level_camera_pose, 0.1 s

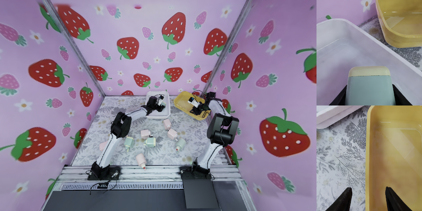R 306 674 506, -38 83 42, 65 -9 76, 50. L 37 731 605, 60 52 60, 70 0 -71, 56. Camera 801, 0 77 64, 100 0 0
R577668377462583542565491576050 L509683401560552560570500429056

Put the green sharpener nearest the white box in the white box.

L508685401560553560571500430068
